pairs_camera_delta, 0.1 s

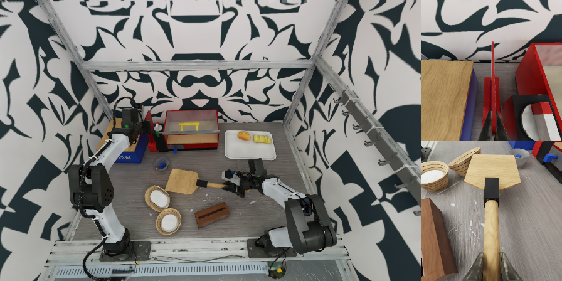R 66 217 848, -84 24 49, 14 -77 62, 19. L -343 -83 943, -2 -26 97, 100 -2 1, 3. Camera 884, 0 -63 -78

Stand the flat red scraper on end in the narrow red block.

R: position x=+4 y=+0 z=+12 rotation rx=-0.2 ry=+0.0 rz=-0.2 grip=-19 | L: position x=-1 y=-5 z=-6 rotation rx=+2.3 ry=-0.7 rz=+0.0 grip=-3
